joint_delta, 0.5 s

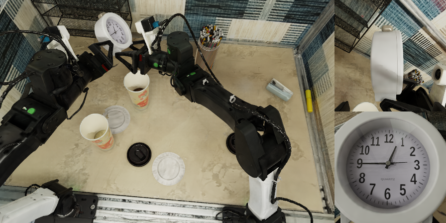R joints 37 119 94 20 -35 19, 432 135 284, 31 95 -8, 87 -32 -38, 73. L joints -22 64 61 -12 -9 -44, 368 187 351, 94 -22 -26, 0 -77 64, 85. Camera -19 -21 834, 43 3 -90, 8 -100 1

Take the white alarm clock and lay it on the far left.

R500500500500500500484 L512585509579510506501
